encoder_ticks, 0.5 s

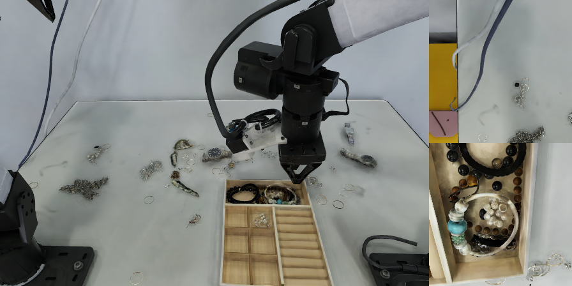R joints 56 87 57 -60 8 -32, 157 -117 72, 12 -7 -99, 99 -3 12, 28. L joints 12 78 99 -84 6 11, 283 352 308, 48 -1 -88, -1 -100 1, 92. Camera -245 -1 426, 81 5 -59, 4 -100 -2
2687,3041,2695,1367,2140,1686,28,2182,2937,3177,1097,2121,2174,92

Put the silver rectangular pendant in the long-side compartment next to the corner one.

2644,3028,2695,1380,2121,1668,26,2182,2937,3177,1097,2121,2174,92
